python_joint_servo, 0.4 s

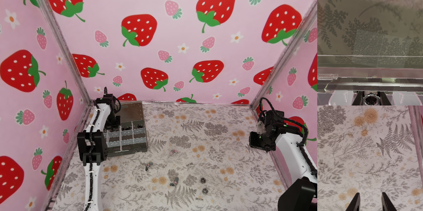R joints -13 94 81 -58 1 0, 357 -394 161, 31 -8 -95, -25 -97 0, 31. L joints 3 148 138 -78 -2 -7, 502 341 40, 4 3 -100, 19 -98 -3, 23. Camera -55 53 890, 67 2 -75, 3 -100 0
right.servo_j([-0.232, 1.640, 1.414, -1.014, 0.009, 0.002])
right.gripper.move(0.031)
left.servo_j([0.061, 2.584, 2.411, -1.362, -0.034, -0.127])
left.gripper.move(0.023)

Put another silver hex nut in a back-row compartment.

left.servo_j([0.062, 2.575, 2.414, -1.366, -0.035, -0.124])
left.gripper.move(0.036)
